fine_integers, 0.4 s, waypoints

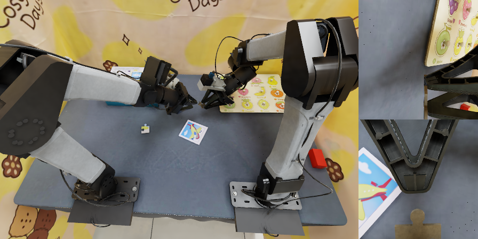R 305 -73 65, -23 70 -68, 95 31 -1, 28. L 287 -21 85, 26 -75 -60, 20 -57 80, 23. Camera -88 3 558, 54 4 -84, 5 -100 -1
30486,-7316,6463,-14162,-19360,-6046,2768,28743,-2096,8524,21917,3734,1791,2289

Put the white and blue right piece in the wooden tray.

30484,-7337,6442,-14172,-19380,-6024,1658,29268,-3690,7806,21801,3728,1755,2400
